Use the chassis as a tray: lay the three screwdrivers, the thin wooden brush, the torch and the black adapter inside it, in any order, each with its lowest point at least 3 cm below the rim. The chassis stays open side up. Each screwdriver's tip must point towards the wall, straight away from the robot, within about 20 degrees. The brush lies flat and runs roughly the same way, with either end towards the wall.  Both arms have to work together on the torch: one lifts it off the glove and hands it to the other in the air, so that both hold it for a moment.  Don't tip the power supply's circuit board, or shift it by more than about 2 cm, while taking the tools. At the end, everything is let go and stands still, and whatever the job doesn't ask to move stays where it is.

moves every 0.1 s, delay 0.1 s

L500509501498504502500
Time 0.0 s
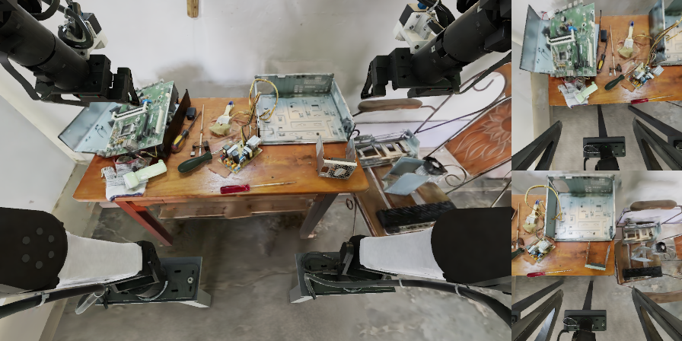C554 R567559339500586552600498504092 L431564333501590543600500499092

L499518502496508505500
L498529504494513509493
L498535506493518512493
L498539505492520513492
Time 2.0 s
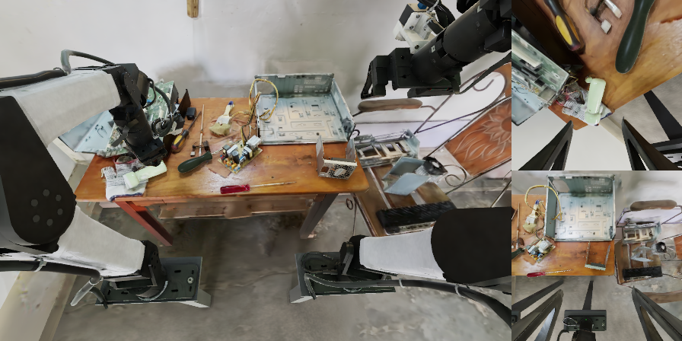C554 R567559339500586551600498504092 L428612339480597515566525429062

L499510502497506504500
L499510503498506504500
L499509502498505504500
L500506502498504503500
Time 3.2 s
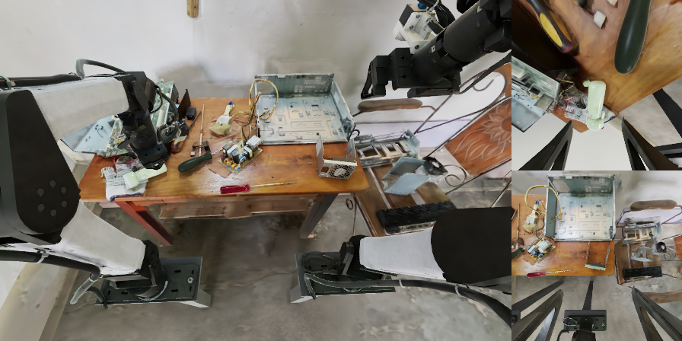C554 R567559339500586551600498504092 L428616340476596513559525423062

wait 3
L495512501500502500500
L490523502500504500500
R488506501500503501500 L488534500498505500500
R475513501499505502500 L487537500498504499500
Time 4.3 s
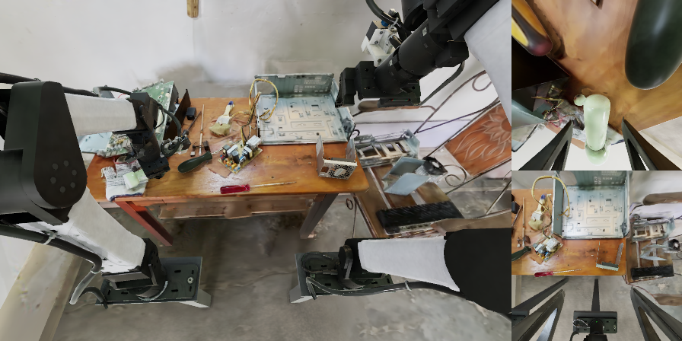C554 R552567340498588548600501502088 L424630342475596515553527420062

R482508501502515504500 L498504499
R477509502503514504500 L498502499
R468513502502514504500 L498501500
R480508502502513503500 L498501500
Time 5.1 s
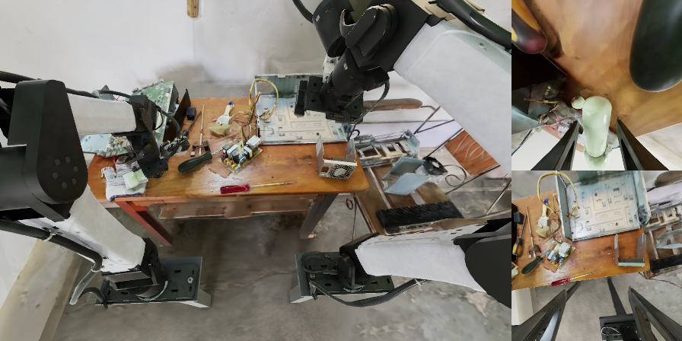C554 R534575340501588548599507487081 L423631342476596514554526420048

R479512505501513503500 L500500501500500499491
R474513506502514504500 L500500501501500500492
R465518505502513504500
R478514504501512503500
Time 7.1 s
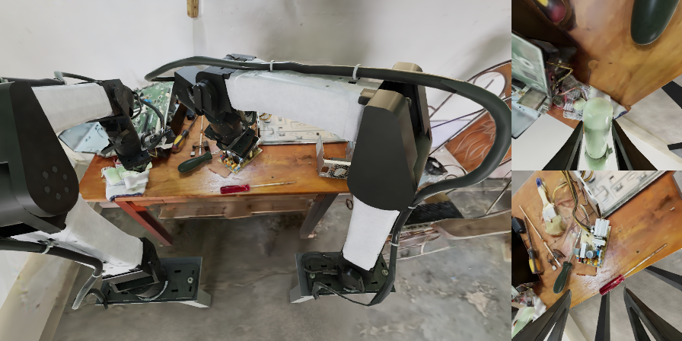C554 R487602343507591541584516448069 L415620337478597509557520420035

R471506507503510505493 L475473504506503502490
R467505508503511506493 L470475502505503502490
R458510507503511506500 L461475499505502502490
R471509504502509503500 L473478502505503502490
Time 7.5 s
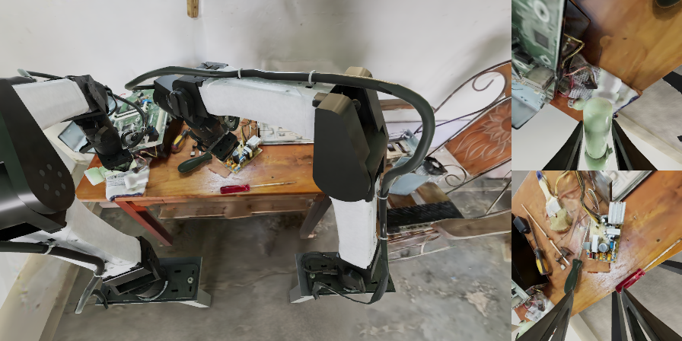C554 R476607344506591540579520442063 L406616335478597510557521421035

R472509504502509504500 L474480502504504502490
R469506506503510505500 L472481501503504502490
R464508506503510505500 L466480500503503502490
R470510503502509503500 L472484501503503502490
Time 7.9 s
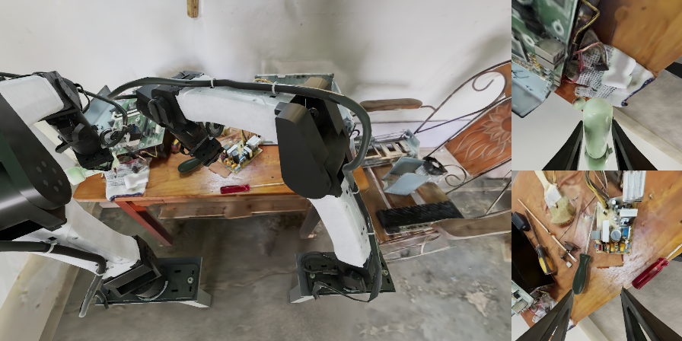C554 R467611345507592539573522436063 L396613334478597513557523421035

R475508504502508503494 L477488502502504501490
R479504505503507504494 L480489503502503501490
R481501505503506504500 L481488504502503501490
R484501503503505503500 L483488503
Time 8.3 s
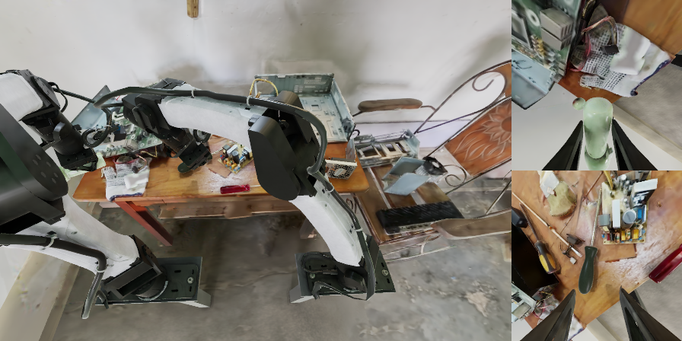C554 R460615345508592538569523431057 L389611332478597513556524421035

R486501503502504502500 L486489504
R488502502502504501500 L487489504
R488502503502503502500 L488489504
R488502502502503502500 L488489504
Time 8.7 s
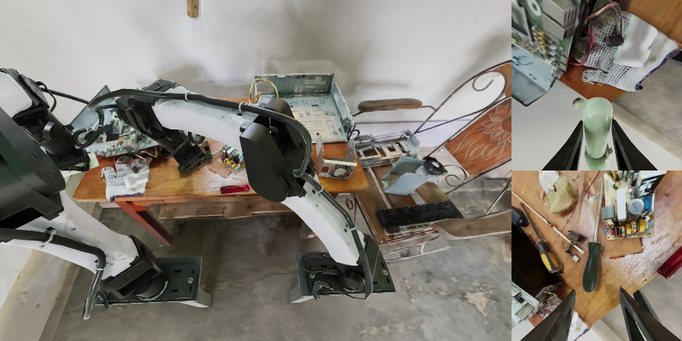C554 R456617346508592538566524429057 L385610331478597514555524420035

R488502502502503502500 L487489504
R490501501502502501500 L490490504
R493500501502502501500 L493491504
R495499501 L496491505
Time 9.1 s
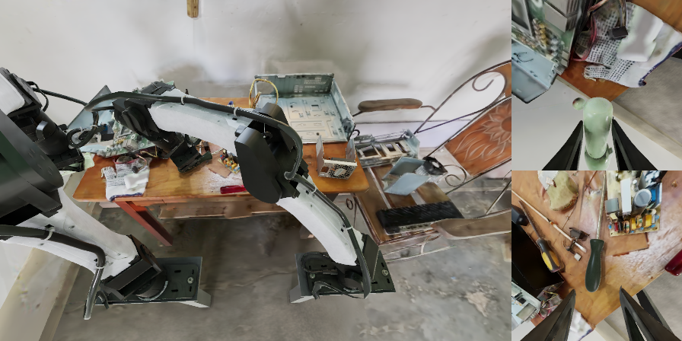C554 R454618346507592538565524428057 L383610331478597514555524420035

R495498502 L496491505
R495498502 L495491505
R496498502 L495491505
R498499501 L496493504
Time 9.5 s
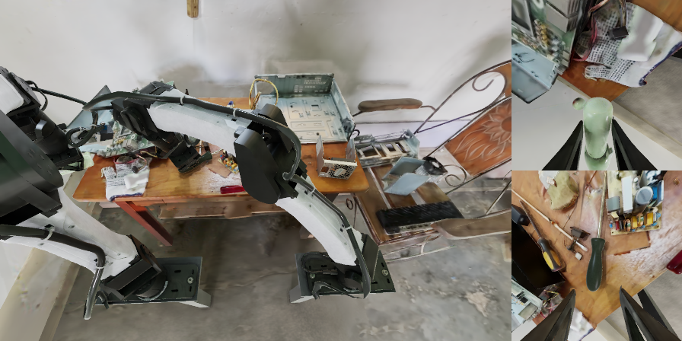C554 R454617346507592538564525428057 L383609331478596514554524420035

L498496502
hold
hold
hold
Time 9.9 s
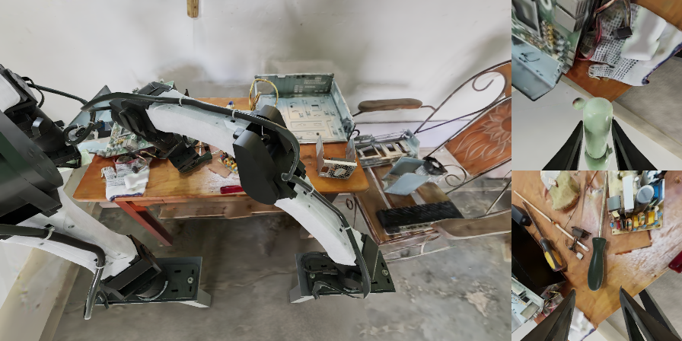C554 R453617346507592539564526427057 L382608332477596515554526420035

hold
hold
R500512505
R501523510
R504535514
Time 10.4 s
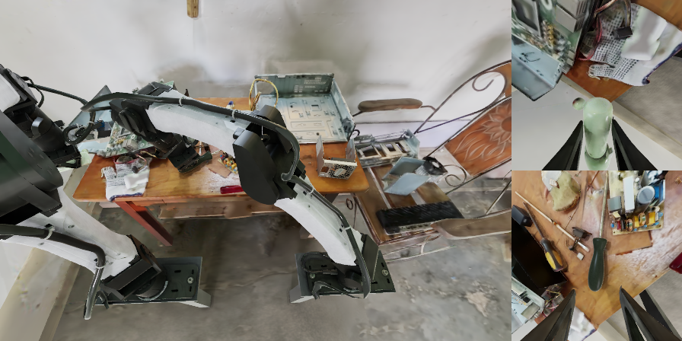C554 R452618347506591540563528428057 L382608332477596515554526420035

R509545514498500496500
R512540514498500496500
R512532512498500496500
R510519508498499497500
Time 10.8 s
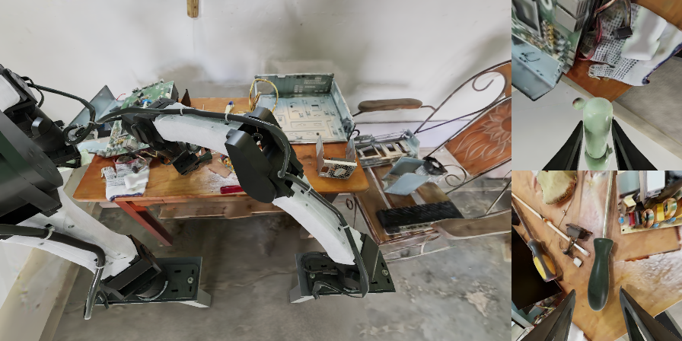C554 R452629350506591540562528427057 L382608332477596515554526420035

R507512505
R507510504498499498487
R508510503498499498487
R508510503498499498485
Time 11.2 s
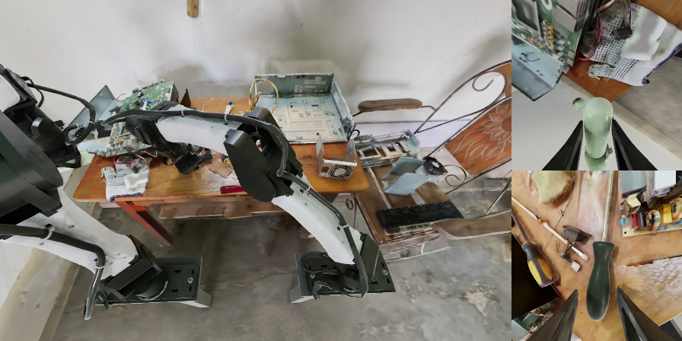C554 R452630351506591540563528427048 L382608332477596515554526420035

R507510503498499498491
R507509503498500498486
R506507502499500499489
R504505500499500499494
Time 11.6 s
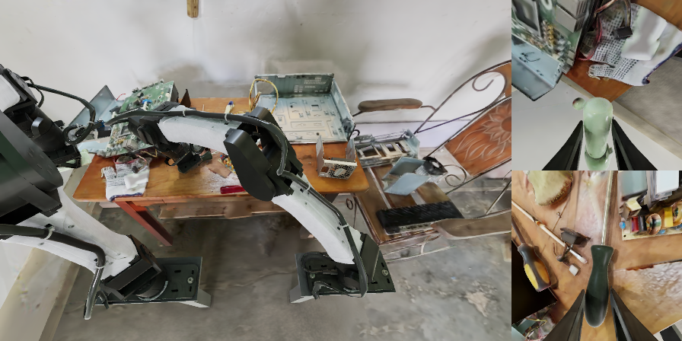C554 R453631352507591540563527427032 L382608332477596515554526420035

R504505500499500499495
R504505499498500499495
R498502494498500499469
R491498490
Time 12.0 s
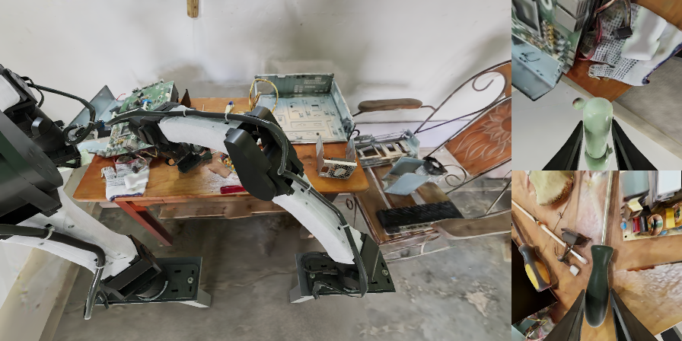C554 R453631352507591541563528428031 L382608332477596515554526420035

R483486486500500502490
R476475482503500506490
R475458483506500511490
R474441486509501515490
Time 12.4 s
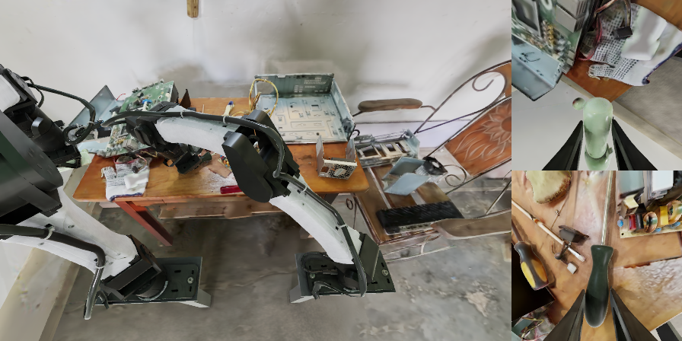C554 R452631350509592539564525427031 L382608332477596515554526420035

R481442492509501514490
R486444498508502513490
R490454500507502511490
R491463499506502508490
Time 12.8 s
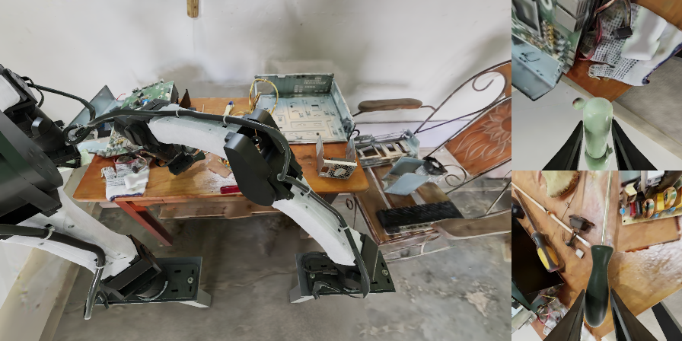C554 R449625347503591542563530429031 L382608332477596515554526420035

R492467499505502507490
R491466499506501507490
R491466499506501507490
R493470500505500506490
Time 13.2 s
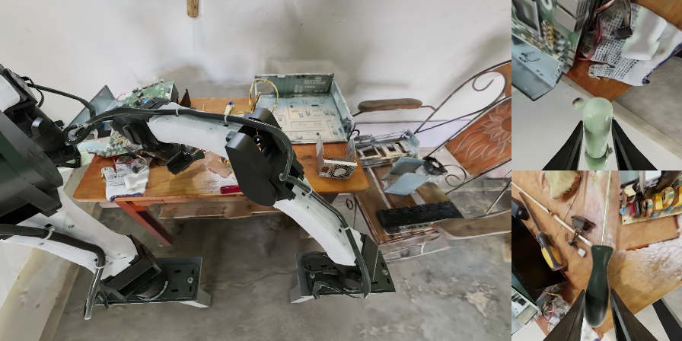C554 R448622347502590543562533428031 L382608332477596515554526420035

R495481501503500504490
R498494502
R500503501
R501505501
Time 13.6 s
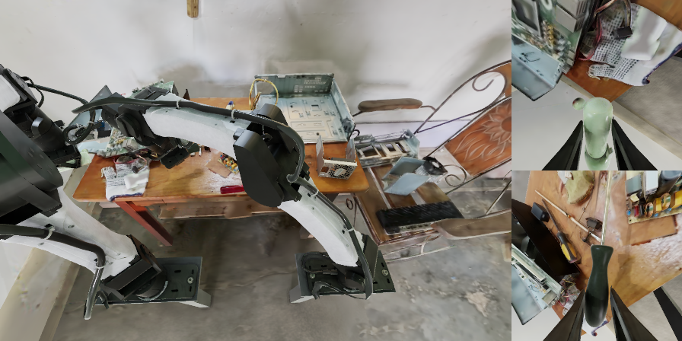C554 R447615347497588547560539430031 L382608332477596515554526420035

R501505501
R501505500
R500505500
R501505500
R500504500
R500505500
R500504500
R500504500
R513498505500499496490
R526492510501497493490
R525492509501497493490
R535486514502496491490
R540479516503495491490
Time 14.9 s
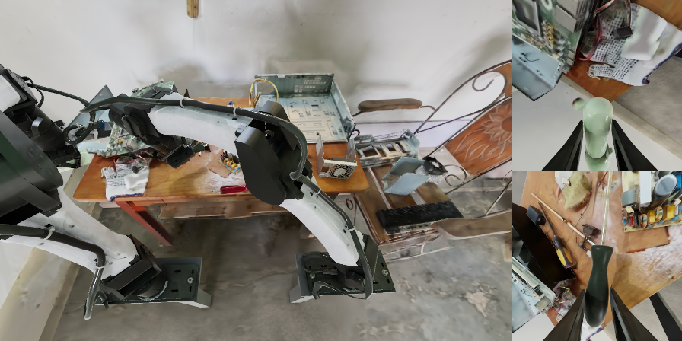C554 R452616349502589546563535431031 L382608332477596515554526420035

R545475517503494491490
R536477515503494493490
R536481515502493493490
R538486515502492492490
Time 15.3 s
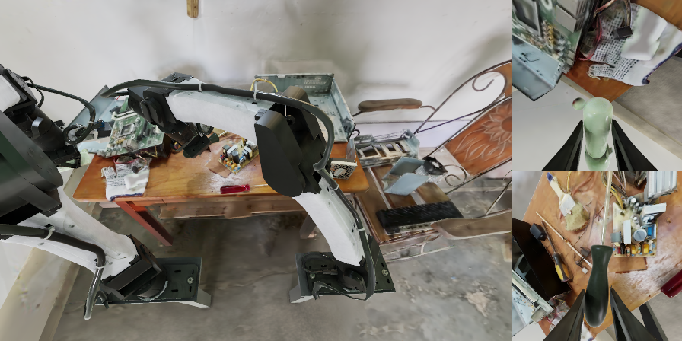C554 R463611354507588547569530434031 L382608332477596515554526420035

R544488516501492491490
R536487514501493493490
R536487514501492493490
R537489514500491493490
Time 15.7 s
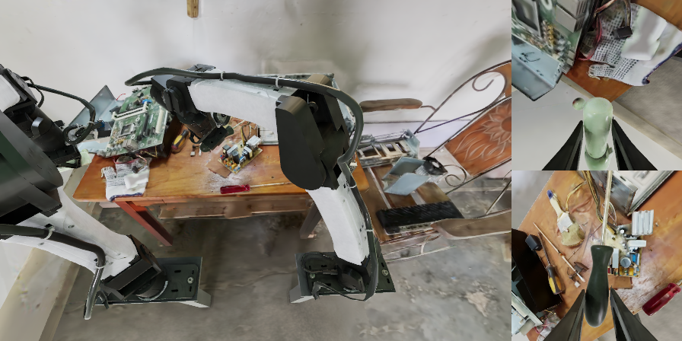C554 R475609358510588547574525438031 L382608332477596515554526420035

R544490515499491492490
R536491512499492493490
R535492511499491494490
R536494511498490494490
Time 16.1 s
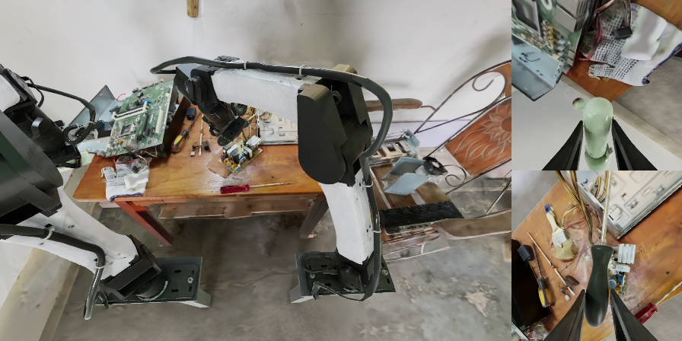C554 R486608364514587547580518442031 L382608332477596515554526420035

R542496512497490493490
R534496510497491495490
R533497509497490496490
R533498508496489496490
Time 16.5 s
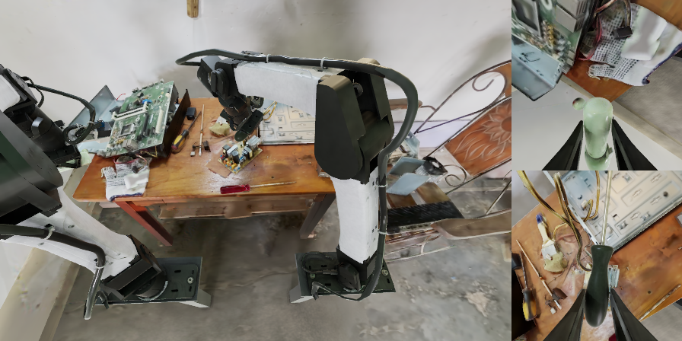C554 R497608368517587546583512446031 L382608332477596515554526420035

R540499510495489495490
R532498508496491496490
R531499507496490496490
R532501507496488497490
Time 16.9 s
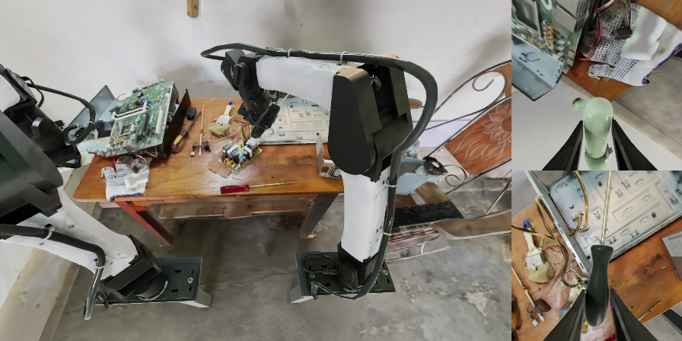C554 R509608373519588544587505451031 L382608332477596515554526420035

R538502510495488497490
R531500507496490497490
R529501507495489497490
R530502507495488497490
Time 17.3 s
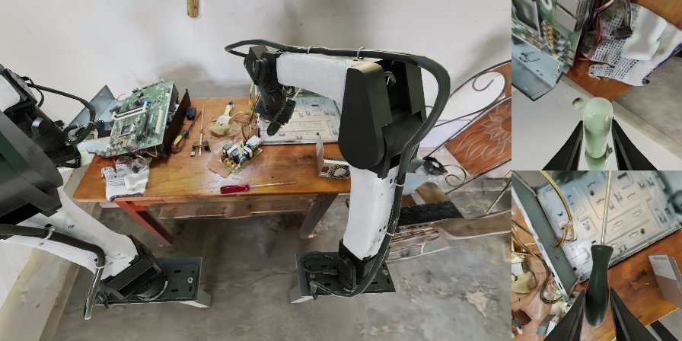C554 R521609377521589542590499457031 L382608332477596515554526420035

R535503510495488497490
R530503508496490498490
R529505507495489498490
R529508508494488498490
